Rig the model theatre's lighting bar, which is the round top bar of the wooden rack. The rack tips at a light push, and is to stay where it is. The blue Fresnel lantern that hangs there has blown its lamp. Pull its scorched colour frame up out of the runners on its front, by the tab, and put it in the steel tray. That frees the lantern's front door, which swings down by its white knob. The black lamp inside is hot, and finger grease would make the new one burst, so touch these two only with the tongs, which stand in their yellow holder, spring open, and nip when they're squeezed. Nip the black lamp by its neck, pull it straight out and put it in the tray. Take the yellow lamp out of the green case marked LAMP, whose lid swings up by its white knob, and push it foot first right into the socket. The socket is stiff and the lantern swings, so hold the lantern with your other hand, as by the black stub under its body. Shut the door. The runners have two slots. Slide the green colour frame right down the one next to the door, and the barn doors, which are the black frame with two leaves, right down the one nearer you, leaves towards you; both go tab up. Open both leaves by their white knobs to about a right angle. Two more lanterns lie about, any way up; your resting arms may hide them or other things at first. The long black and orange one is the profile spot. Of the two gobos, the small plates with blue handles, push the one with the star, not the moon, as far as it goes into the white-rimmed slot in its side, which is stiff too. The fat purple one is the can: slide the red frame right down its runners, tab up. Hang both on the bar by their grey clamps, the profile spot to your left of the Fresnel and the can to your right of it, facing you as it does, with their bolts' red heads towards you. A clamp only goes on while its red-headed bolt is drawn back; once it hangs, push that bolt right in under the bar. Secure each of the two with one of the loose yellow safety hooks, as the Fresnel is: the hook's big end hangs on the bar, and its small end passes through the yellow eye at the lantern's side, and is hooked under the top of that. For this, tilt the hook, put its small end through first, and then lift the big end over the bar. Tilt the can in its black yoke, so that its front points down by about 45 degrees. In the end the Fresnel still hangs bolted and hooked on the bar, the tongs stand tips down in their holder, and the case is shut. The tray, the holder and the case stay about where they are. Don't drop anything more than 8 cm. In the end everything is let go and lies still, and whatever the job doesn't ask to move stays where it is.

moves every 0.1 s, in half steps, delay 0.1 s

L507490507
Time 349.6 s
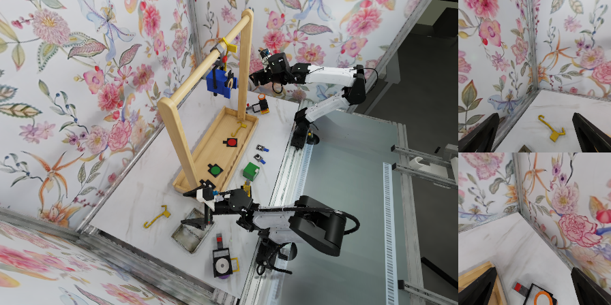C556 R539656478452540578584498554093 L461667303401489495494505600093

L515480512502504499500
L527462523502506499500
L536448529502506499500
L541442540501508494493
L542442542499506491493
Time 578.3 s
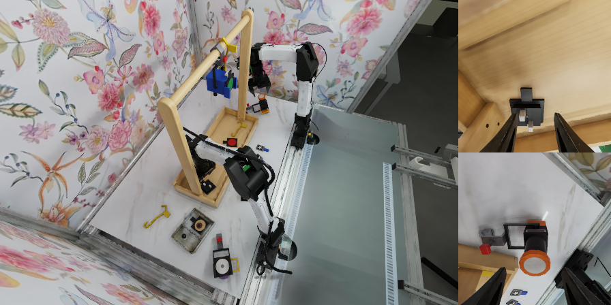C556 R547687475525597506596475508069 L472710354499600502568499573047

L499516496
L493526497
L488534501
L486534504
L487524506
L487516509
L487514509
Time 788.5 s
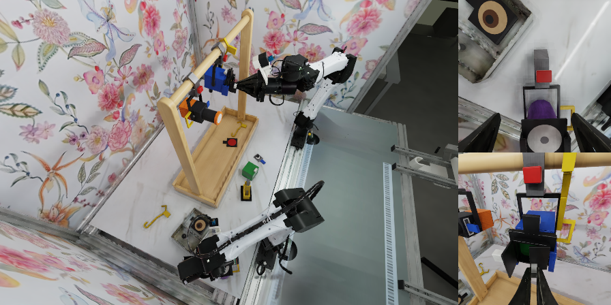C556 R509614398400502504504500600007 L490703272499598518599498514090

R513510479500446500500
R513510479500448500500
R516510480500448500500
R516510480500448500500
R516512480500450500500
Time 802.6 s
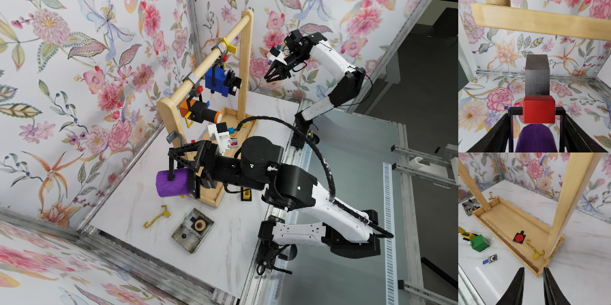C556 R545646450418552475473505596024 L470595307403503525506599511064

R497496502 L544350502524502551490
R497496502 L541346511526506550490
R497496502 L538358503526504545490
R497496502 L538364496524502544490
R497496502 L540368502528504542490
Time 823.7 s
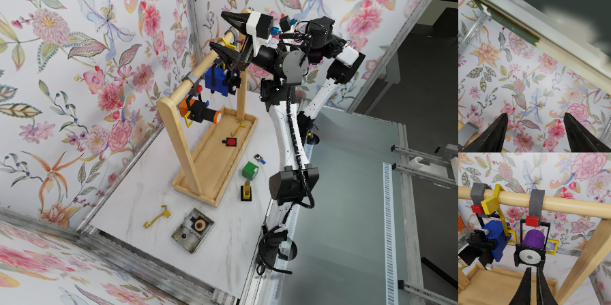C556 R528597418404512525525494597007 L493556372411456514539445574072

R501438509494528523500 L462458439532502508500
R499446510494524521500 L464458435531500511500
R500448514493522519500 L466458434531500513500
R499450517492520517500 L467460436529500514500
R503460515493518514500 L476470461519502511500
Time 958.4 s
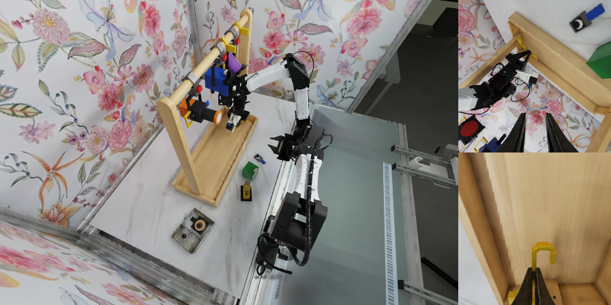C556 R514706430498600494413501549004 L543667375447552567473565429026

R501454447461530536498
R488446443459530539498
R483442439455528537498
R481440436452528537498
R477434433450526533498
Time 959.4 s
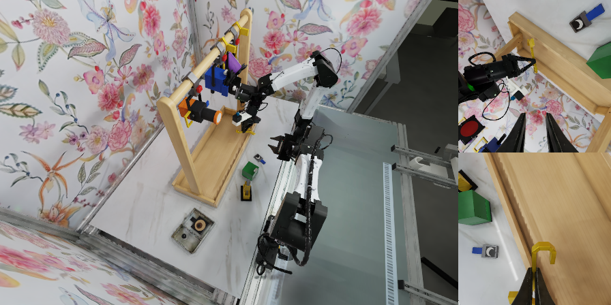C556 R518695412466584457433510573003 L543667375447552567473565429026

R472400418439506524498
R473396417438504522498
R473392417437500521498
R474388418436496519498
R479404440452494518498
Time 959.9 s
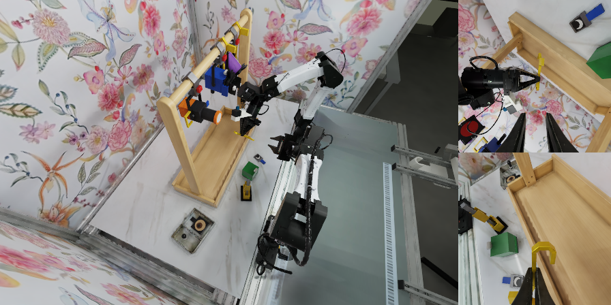C556 R515683397458561433436532570003 L543667375447552567473565429026

R480404441453490517498
R479402437452488515498
R479400432452484515498
R477404436454482514498
R482410447461484514498
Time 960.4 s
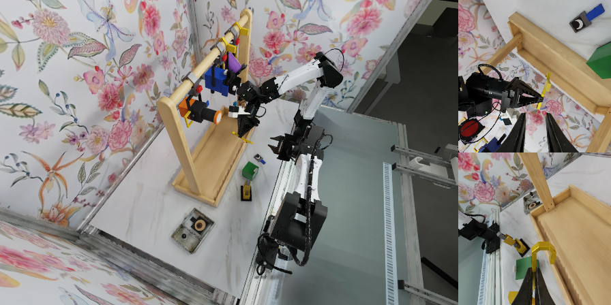C556 R512675387459544420434547559004 L543667375447552567473565429026

R484408455467486515498
R496410462476488518498 L493498497493500504500
R505416468482490519498 L487496494488498511500
R506432479488494518498 L476492492479496519500
R504438488491496518498 L470488491473494528500
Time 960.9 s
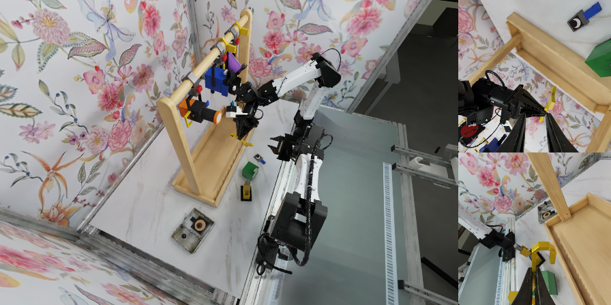C556 R512669380464533413433557549004 L543667374446552566471562427026

R503440493492496520498 L461490488466492535500
R501444494493496522498 L453492483462490537500
R501446494494496521498 L451494480462490537500
R501448494494496521498 L452492479464490536500
R501448494494496521498 L458494480466492532506
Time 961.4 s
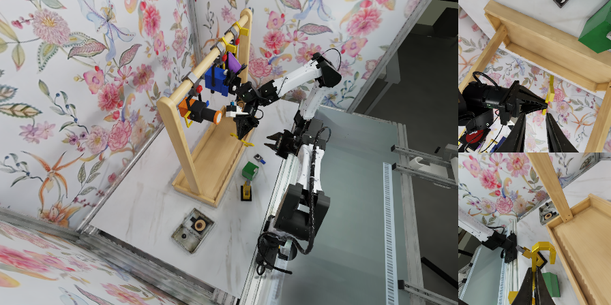C556 R511668380464532413434557549003 L538665374436553555466545417027

R501448494494494521498 L461494485471492529506
R501448494494494521498 L463498488477494523500
R501448494494496521498 L467500493482496519500
R501448494494496521498 L471500496486496514500
R501448494494496521498 L474504501489498512500
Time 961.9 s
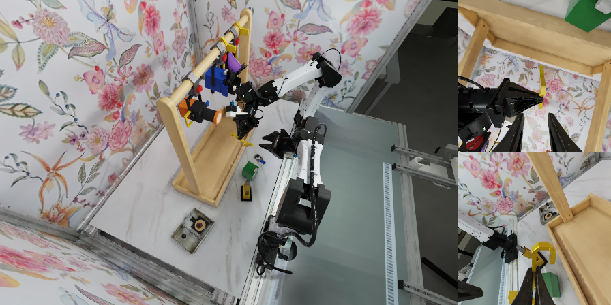C556 R512668380464532412434557548003 L533664372428551547464530412032

R501448494496496522498 L476508504491498508500
R501448494496496522498 L479510504493498507500
R501448494496496522498 L485510503493498507500
R501448494494496521498 L488512501493498507500
R501448494494496521498 L489512498492498506500
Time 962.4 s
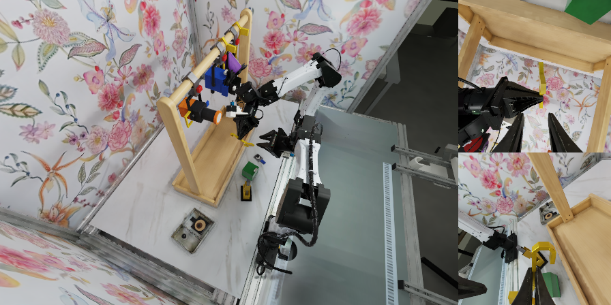C556 R512667379464532412433557548003 L531664373427550546463529411032

R502454496495496518498 L491512497492498506500
R501462497496496515498 L491512497492498506500
R501464497497496514498 L491512497492498506500
R501464497497496514498 L491512497493498504500
R499464496497496514498 L491512497493498504500
R501464497497496514498 L491512497493498504500
R501464497497496514498 L489512495492498506500
R501464497497496514498 L489512495492498506500
R501464497497496514498 L491510497493498504500
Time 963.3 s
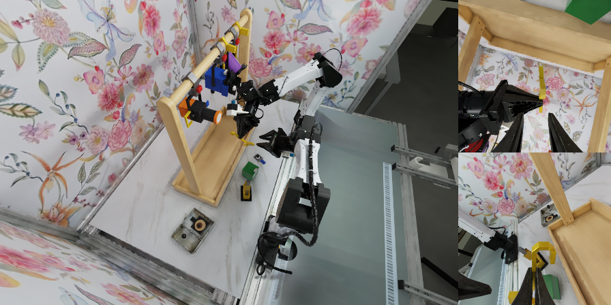C556 R512666379464531412432556548004 L531664373427550546463528411032

R501464497497496514498 L492510496494498506500
R499468498497498514498 L492510496493498504500
R499476498498498511498 L492510496493498504500
R497488499498500508498 L493508497496498505500
R497494499 L493508497496498505500
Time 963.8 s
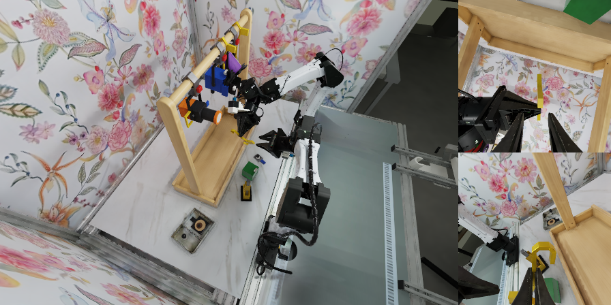C556 R512662379463528411429553546004 L531664373427550546463528411032

R497496499 L493508497496498505500
L493506497495498503500
L493506497495498503500
L493506497495498503500
L493504497495498503500
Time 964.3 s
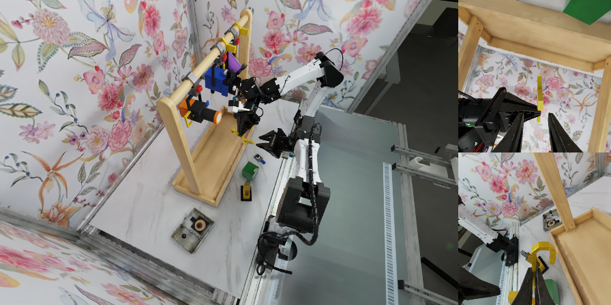C556 R512662379463527411428552546004 L531665373426550546463527411032

L493504497
L493504497
R500504500 L495502496
R500506500 L495502496
R500506500 L495502496
R500506500 L484508498
R501506502 L475512502
R501506502 L468516507496500501500
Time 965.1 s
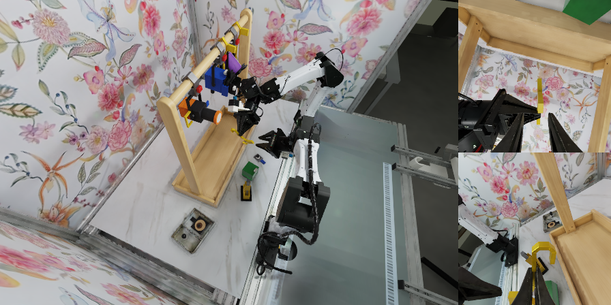C556 R511661379463526411427551545003 L530665373426550545464526411032

R501506502 L471514510
R501506502 L481510511
R501506502 L488506511501504494500
R501506502 L492506510503504493500
R499506503 L493504507503504493500
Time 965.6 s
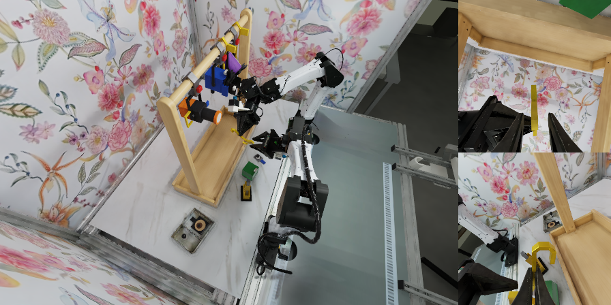C556 R512661379463526411427551545004 L524668375425550543465524410032

R498506501 L494504506
R498504501 L494502506
R498504501 L493502507
R498504501 L492504506
R498504501 L495502503
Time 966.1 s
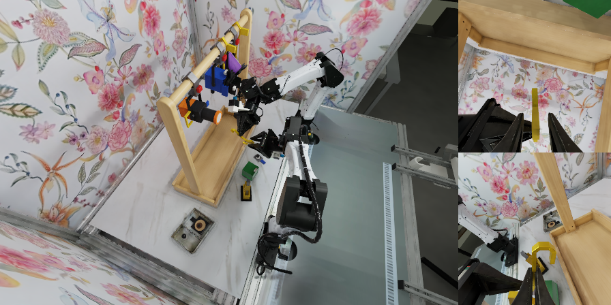C556 R512661379463526411427551545004 L522670376425551543465525410032

R498504501
R498504501
R498504501
R498504501
R498504501
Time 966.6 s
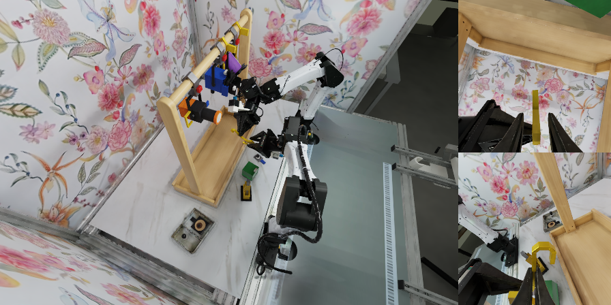C556 R512661379463526411427551545003 L522670377426551544464525410032

hold
R498504501
hold
hold
hold
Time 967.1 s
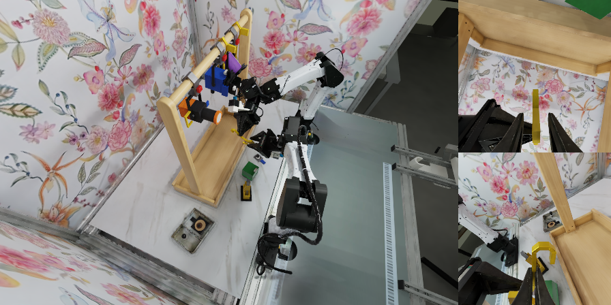C556 R512661379463526411427551546004 L522670376427552544464526410032

hold
L500500500501498502468
L500500500501498502468
L500500500499500503488
L499500498499498503494
L499500498499498503494
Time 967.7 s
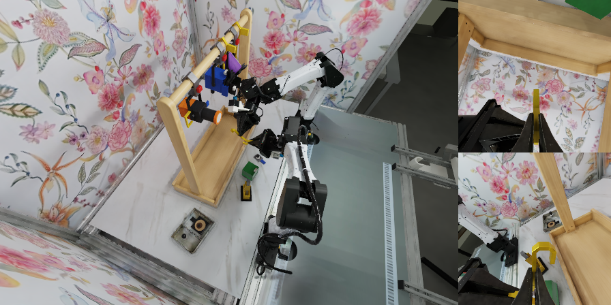C556 R512661379463527411427551546003 L522670377427552545463526411007

L499500498501498502494
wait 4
R500502500501498497524
R500500500501498497524
R500500500501500497517
R502494499
R501492497
R500490500
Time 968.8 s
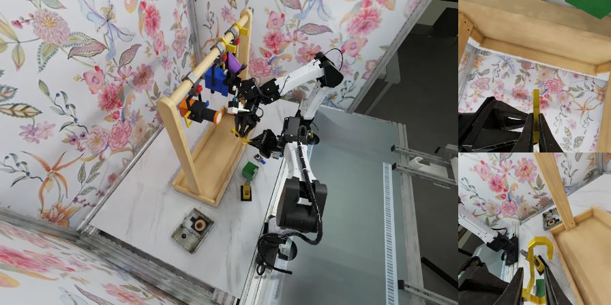C556 R512663379463528411429553546026 L522670376426551544464526410007

R503488512
R508484523
R514482524
R517476525499496506500
R520472516498494508500
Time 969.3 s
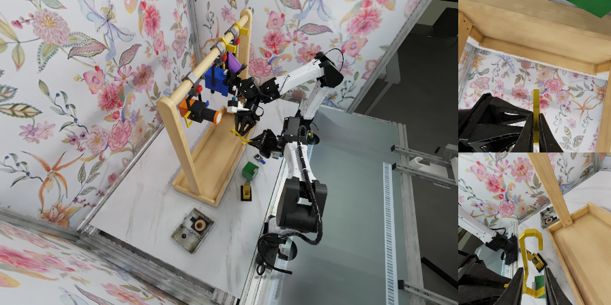C556 R512664382462529412431555548026 L522670376426551544464526410008

R519472511499492510500
R519472511499492510500
R518470512499494510500
R517468515498494511500
R517466511498494511500
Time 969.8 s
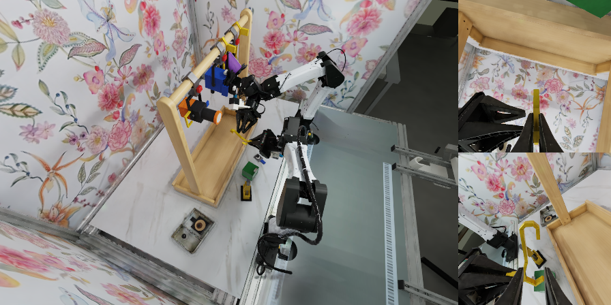C556 R513663385463530412431555548026 L522670376426551544464526410008

R513468506498494511500
R513470498497492509500
R511472498497494509500
R509472499497494509500
R509472499499494510500
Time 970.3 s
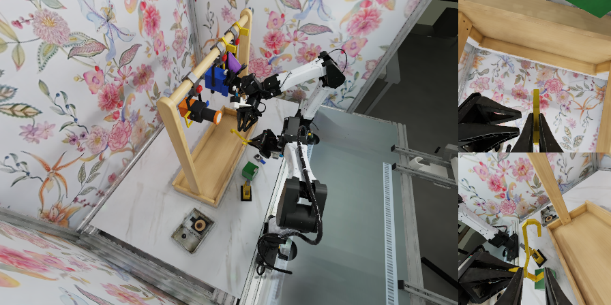C556 R514663386463529412431555547026 L522670376426551544464526410008

R509472499499494510500
R509472499499496510500
R506470498498496511500
R506468498498496511500
R506470498498496511500
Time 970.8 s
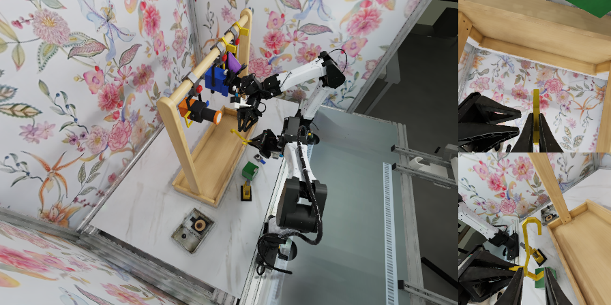C556 R515663386463530412431555547026 L522670376426551544464526410008

R506468498498496511500
R506468498498496511500
R506468498498496511500
R506468498498496511500
R506468498498496511500
R504472499498496511500
R502480499498496508500
R500490500
R497494499
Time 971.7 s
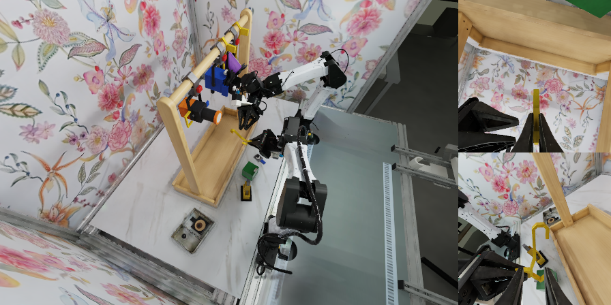C556 R515660386464527411429553545026 L522670376426551544464526410008

R497496499
R497496499
R498496501
R497496502
R497496499
R497496499
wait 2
L498490494508498497494
L498480487517494493494
L496464476533490488494
L494450466545488484494
L492446460552486484494
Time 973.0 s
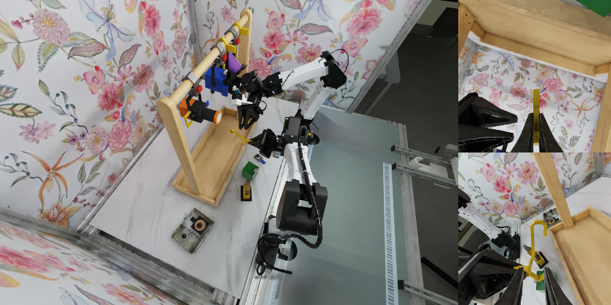C556 R515659386464527411428552545026 L521667375426550546467533412008

L493450461554484483494
L491454465555484482494
L491454468555484482494
L492452467557484481494
L492448469559484480494
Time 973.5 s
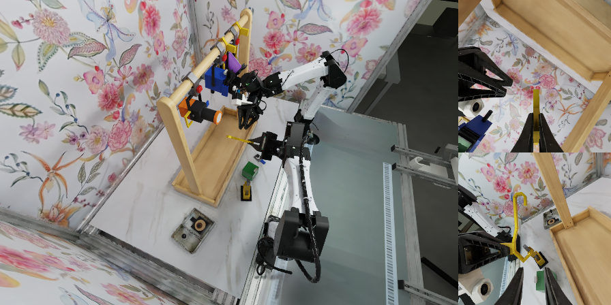C556 R515659386464527411427552545026 L519656366427541555480564426008

L492448469559484480494
L493450471559486480494
L493450471559486480494
L493450471559488480494
L494448473559488480494
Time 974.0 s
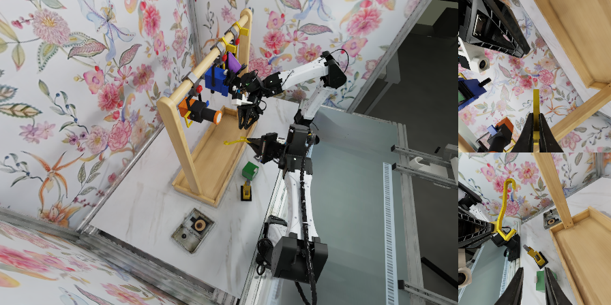C556 R515659386464527411427552545026 L517647361426531560492584447008

L494448473560488479494
L492446474560490479494
L492448474562490481494
L491448475563492479494
L491446475563492479494
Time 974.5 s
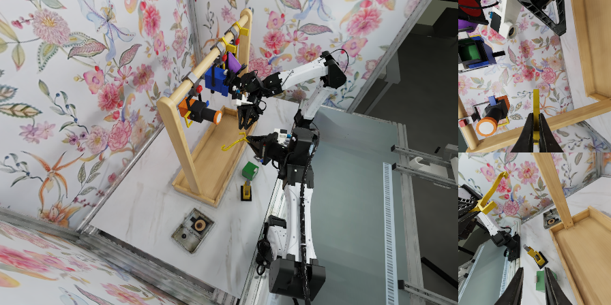C556 R515659386464527411427552545026 L516636355424517563506598480008

L492444477563492479494
L489442476565492478494
L489444476565494478494
L489444476565496478494
L489444476565496478494
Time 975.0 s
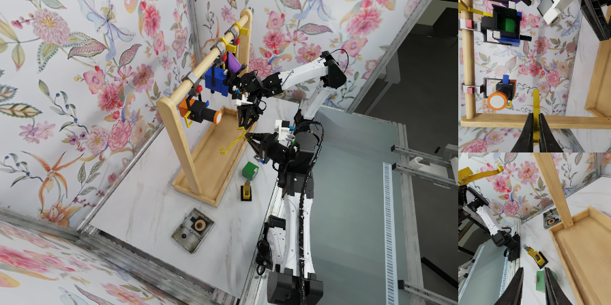C556 R515659386464527411427552545026 L514627351423506564515598510008

L486442476563496479494
L483444475564496481494
L485444474564498481494
L486444476566500480494
L486442476567502482494
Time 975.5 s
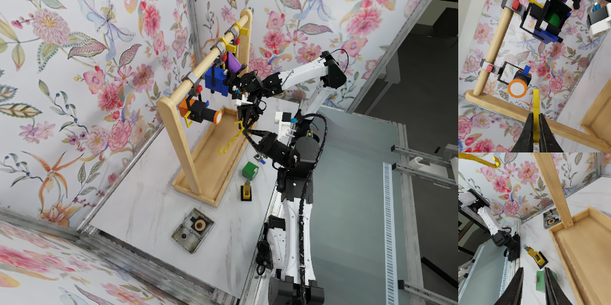C556 R515659386464527411427552545026 L512617346421492560525585545008

L486440476567502482494
L488440474567502484494
L490440478568506486494
L488438479566506487494
L488438482566508487494
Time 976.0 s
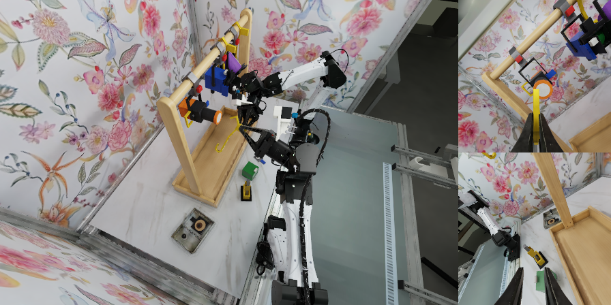C556 R515659386464527411427552545026 L508607341417479552531561573008

L492436484565510490494
L492430484568512491494
L492426481569512492494
L492428481566512494494
L495432482563512497494
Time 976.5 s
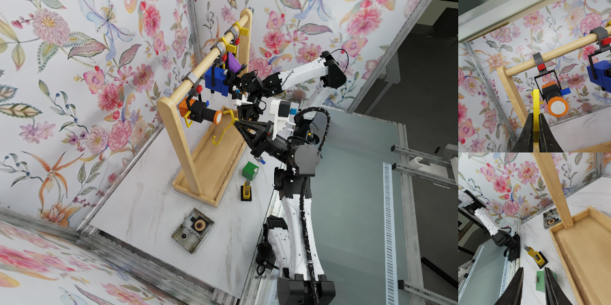C556 R515659386464527411427552545026 L505598339415469543535530589008

L491442487554512498494
L488450489546512501494
L476460499536512503494
L471468510527512504494
L479478516518512505494
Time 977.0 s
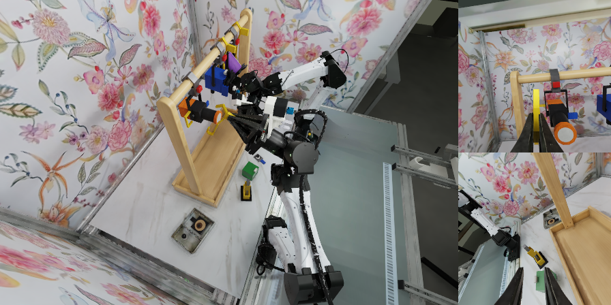C556 R515659386464527411427552545026 L499591336414462533534505594008

L485488524509516506494
L486492526504516507494
L484490520503512505494
L491488518503512505494
L493490519503512505494
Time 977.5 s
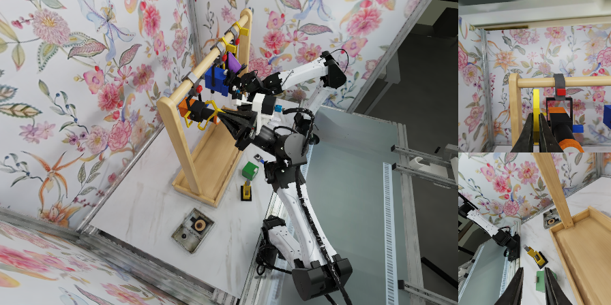C556 R515659386464527411427552545026 L494590339414461534535502593008

L493492514502512506494
L491492516502510506494
L493490512502510506494
L495486511503510505494
L501488509503510505494
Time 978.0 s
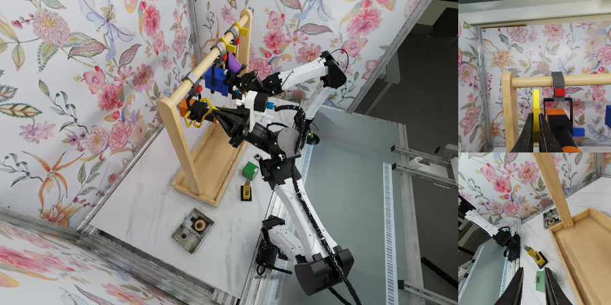C556 R515659386464527411427552545026 L491591342414462535536504593008

L504488507503510505494
L506490506502510506494
L507490503502508506494
L507490503502508506494
L507490503502508506494
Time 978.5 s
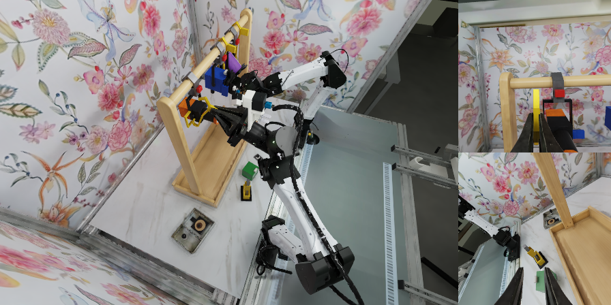C556 R515659386464527411427552545026 L490591343415462536537503593008

L507490503503506505494
L508490502503506505494
L508490502503506505494
L507490500503506505494
L507490500503506505494
L507490500503506505494
L507490500503506505494
L507490500503506505494
L507490500503506505494
L506490498502504503494
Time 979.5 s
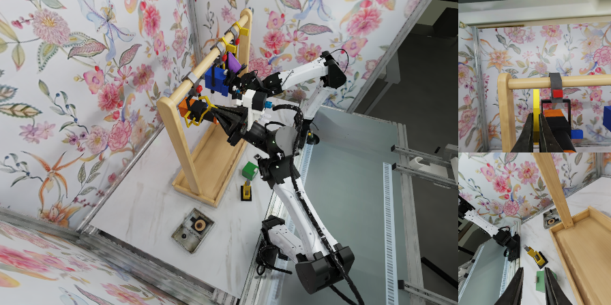C556 R515659386464527411427552545026 L490591344416461537539504592008

L505492497
L504494495
L504494495
L504494495
L503494493
L504494495
L504494495
L504494495
L504494495
L497496495506502501494
L492498496507504500494
L488500496507504500494
